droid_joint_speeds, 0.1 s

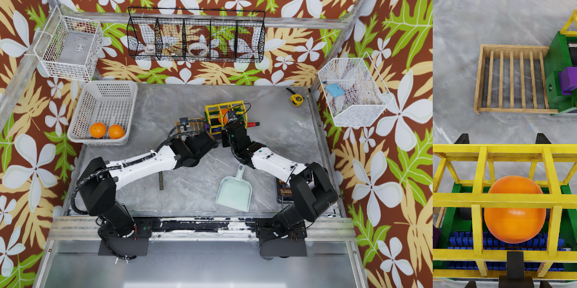R joints 35 88 51 0 19 14, 380 -100 141, 81 18 -57, 21 -98 0, 45. L joints -54 94 70 -40 -46 -56, 316 70 171, 77 16 -62, 20 -98 0, 48. Camera -161 -26 981, 49 -2 -87, 0 -100 2

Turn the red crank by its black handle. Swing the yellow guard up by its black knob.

[0.06, -0.23, -0.05, -0.19, 0.05, 0.05, 0.50, 0.00, 0.00, 0.00, 0.00, 0.00, 0.00, 0.48]
